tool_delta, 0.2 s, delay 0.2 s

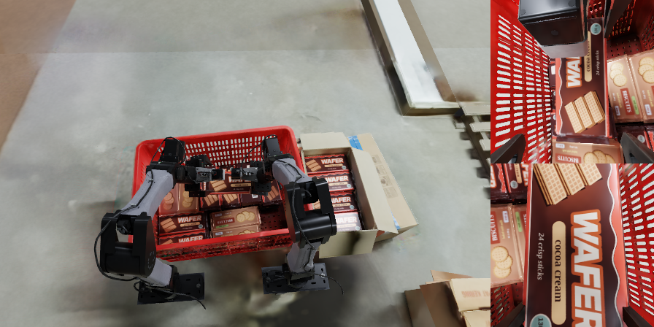R 11 947 427, -44 88 16, 1 -17 99, 76. L -134 878 414, 56 78 29, 1 34 -94, 91. Camera 1294, -1 88 47, 100 1 0

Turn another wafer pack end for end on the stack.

R523503479498512492495 L499502501499501499501
